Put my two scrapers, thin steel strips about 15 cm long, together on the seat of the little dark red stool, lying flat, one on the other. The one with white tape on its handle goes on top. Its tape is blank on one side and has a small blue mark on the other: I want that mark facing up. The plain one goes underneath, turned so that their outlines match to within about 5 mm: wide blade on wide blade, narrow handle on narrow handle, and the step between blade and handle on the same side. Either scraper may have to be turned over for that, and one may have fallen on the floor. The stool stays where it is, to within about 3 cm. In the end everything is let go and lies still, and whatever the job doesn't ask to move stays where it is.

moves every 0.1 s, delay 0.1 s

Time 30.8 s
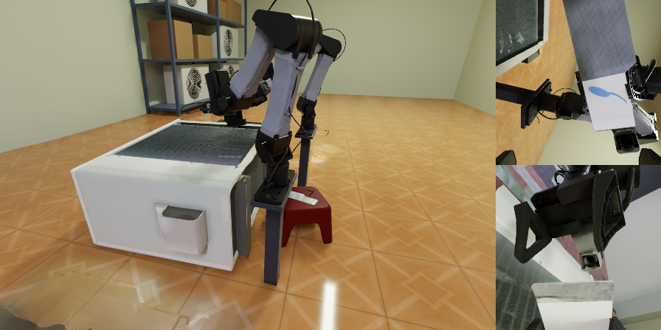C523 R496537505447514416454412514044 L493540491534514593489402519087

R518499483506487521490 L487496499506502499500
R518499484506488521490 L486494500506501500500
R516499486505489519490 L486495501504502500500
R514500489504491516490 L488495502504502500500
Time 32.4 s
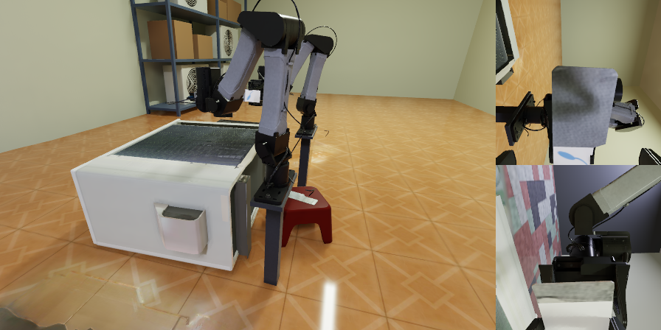C523 R502533495464501407498400500044 L483531491534501594498400501087

R506502499 L496506501
R506502499 L496507501
R506502499 L496507501
R506502499 L496507501
R506502500 L496506501
R505501500 L496506501
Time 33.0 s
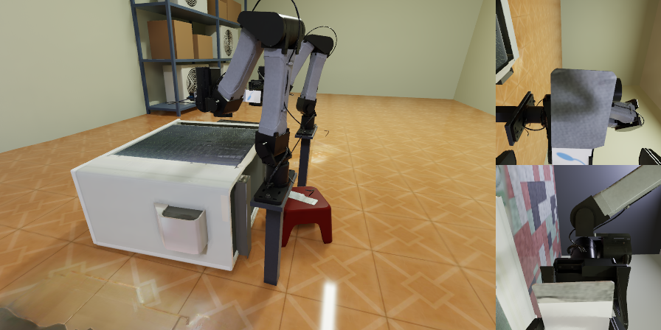C523 R502533495464501407498400500044 L483531491534501594498400501087

R503499500 L498505501
R502498500 L498504501
R502498500 L498504501
R502498500 L498504501
R502498500 L498504501
R501498501 L498504501
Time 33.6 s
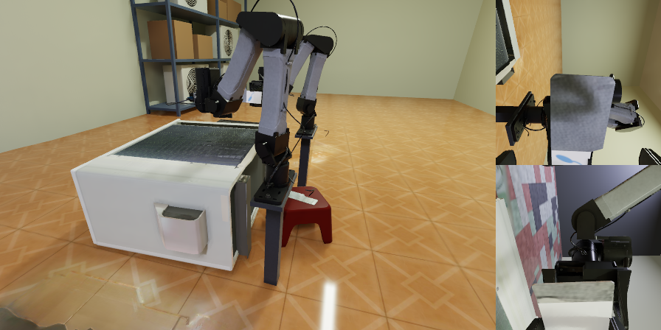C523 R503534495465501406498400499044 L483531492534501594498400502087

R501497501 L499503500
R501498500
hold
hold
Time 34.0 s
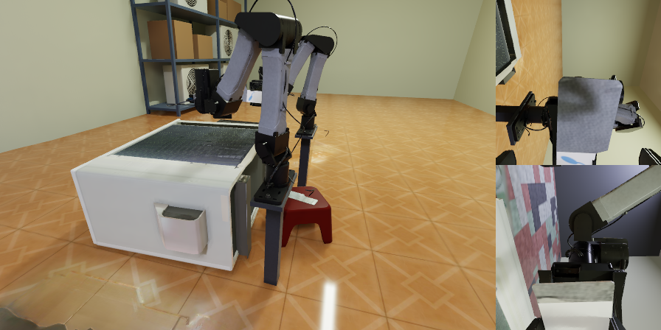C523 R503533495465501406499400500044 L483532492534501594497400502087

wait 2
L504498510501500503500
L507497517502500505500
L508496521502500507500
L507498521501498506500
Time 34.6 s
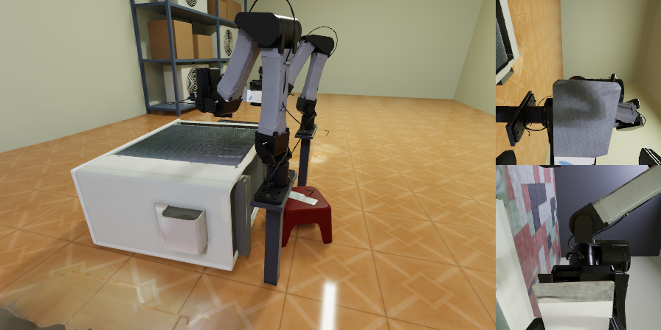C523 R503533495465501406499400500044 L484531494536501593500400501087

L503498517501497506500
L502500514501497504500
L501501512501497503500
L502501512
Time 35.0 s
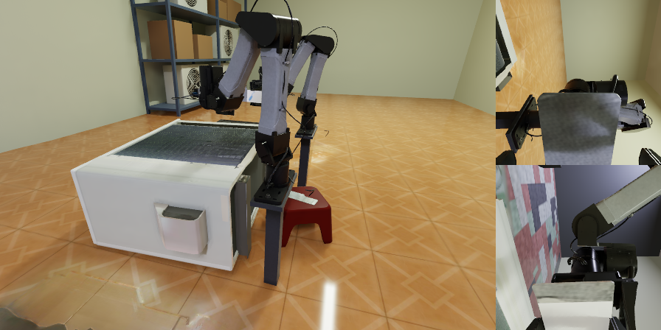C523 R503533495465501406499400499044 L486530499536501593504400500087

L502500512
L502499512
L502500512
L502500509
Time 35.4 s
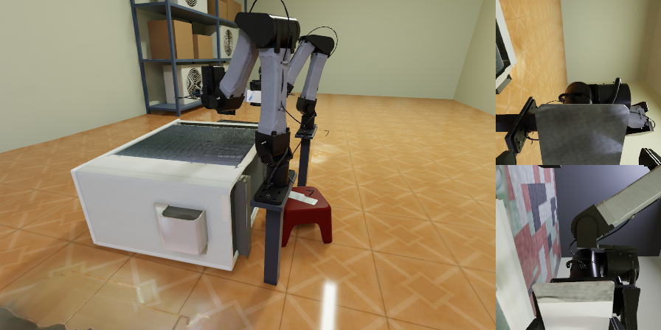C523 R503533495465501406499400499044 L487531502536502593504400500087

L501500507
L500500504
L500500504500499502491
L501500504500499502491
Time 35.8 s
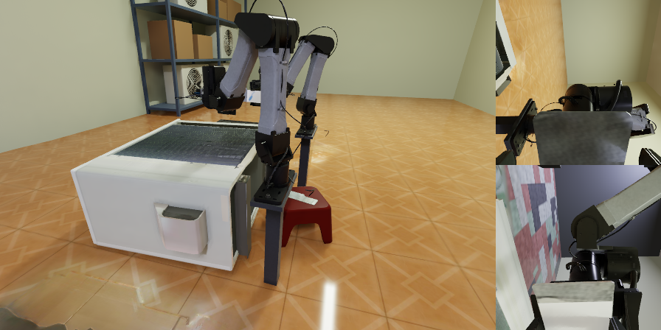C523 R503533495465501406499400499044 L487531503535502594504400500085

L501500503500499502482
L501501503500499501482
L501500503500499501482
L501500503500499501482
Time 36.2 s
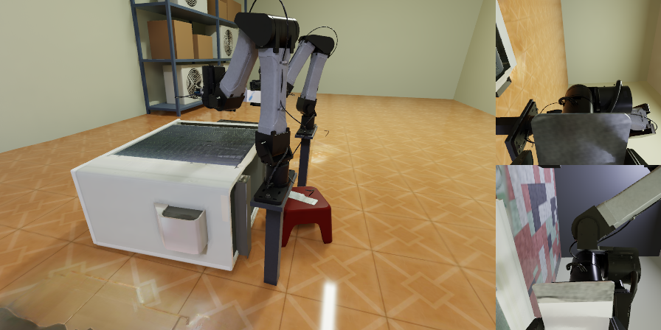C523 R503533495465501406499400499044 L487531503535502594505400500060

L501500503500499501482
L501500503500499501482
L501500503500499501491
L501500503500499501491
